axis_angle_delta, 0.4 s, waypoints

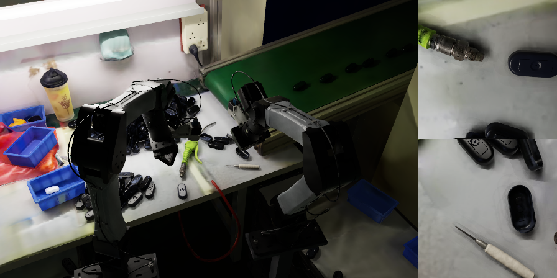R 273 -185 125, 49 9 -87, 26 -97 4, 17. L 276 42 123, 4 -18 -98, -100 -1 -4, 56. Camera -576 127 935, 73 -18 -66, -24 -97 0

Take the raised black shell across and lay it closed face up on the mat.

right position: 1.6 -2.3 -1.5; rotation: -1.00 0.02 0.10 12.3; gripper: 1.7
left position: 0.3 0.2 -1.3; rotation: 0.88 0.16 -0.45 11.3; gripper: 5.2
